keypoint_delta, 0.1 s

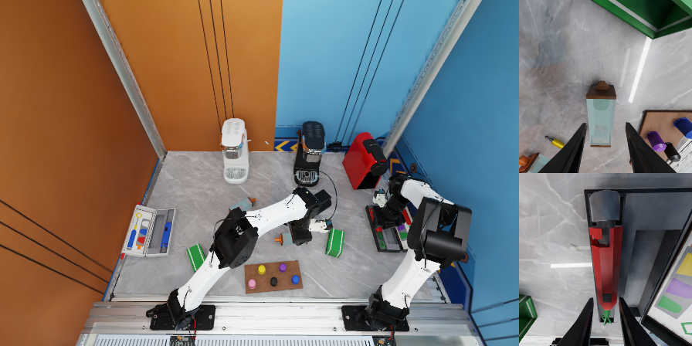R 473 836 427, -3 100 -8, 100 2 -4, 34. L 141 826 380, 1 100 0, 9 0 -100, 52. Camera 877, 0 76 64, 100 0 0

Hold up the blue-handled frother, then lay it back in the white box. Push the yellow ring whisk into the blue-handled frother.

R471445498517502537507498530 L476457500513501499485500503
